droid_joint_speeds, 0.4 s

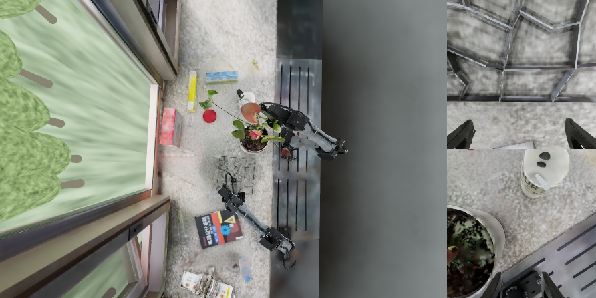R joints -30 57 68 -80 4 1, 161 -417 231, 29 -24 -93, -54 -84 5, 40. L joints -40 129 103 -64 1 50, 332 30 39, -1 -2 -100, -100 -1 1, 92. Camera 397 -149 1437, 0 -7 -100, -100 -4 0

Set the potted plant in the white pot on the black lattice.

[0.20, -0.10, -0.17, 0.09, 0.04, 0.31, 0.57, -0.13, -0.08, 0.02, 0.06, -0.12, -0.62, 0.01]
